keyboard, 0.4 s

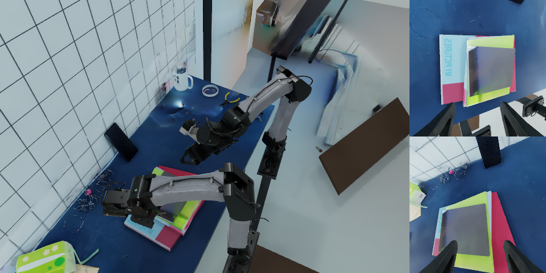R -64 873 686, -72 69 10, 46 37 81, 63. L -175 878 483, -5 87 49, 39 -44 81, 63. Camera 1050, 0 74 67, 100 0 0

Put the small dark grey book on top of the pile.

R> d3 L> a1 f1 s4
